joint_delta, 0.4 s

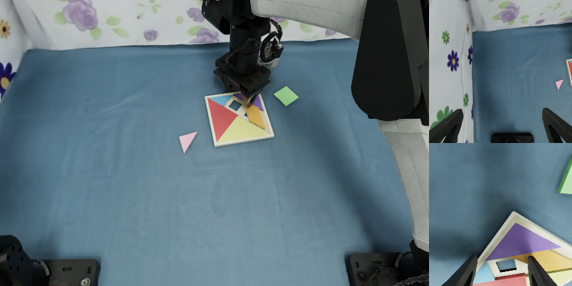R joints 35 141 119 -72 0 84, 377 -48 18, -5 -4 -100, -75 -65 7, 58. L joints 12 78 99 -85 6 12, 277 351 316, 46 -1 -89, -2 -100 0, 94. Camera -5 31 497, 47 -3 -88, -2 -100 3

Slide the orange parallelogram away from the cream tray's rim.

R501417474511501485508
